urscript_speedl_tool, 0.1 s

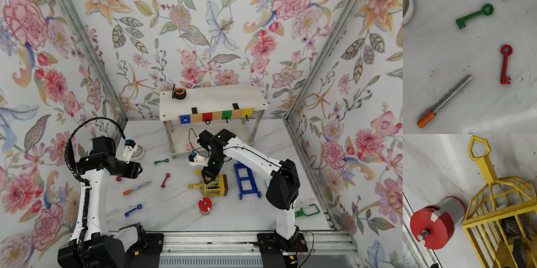R 24 728 342, -24 95 -22, 40 30 86, 44. L -302 670 359, 17 89 42, 97 -7 -24, 66. Camera 878, -1 77 64, 100 1 0

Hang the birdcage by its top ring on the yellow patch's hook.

speedl(in_tool([0.066, -0.005, 0.044, -0.36, -0.22, -0.57]), a=5) # right
rq_move(130) # right
speedl(in_tool([-0.006, -0.097, -0.056, 0.30, -0.06, -0.42]), a=5) # left
rq_move(74) # left
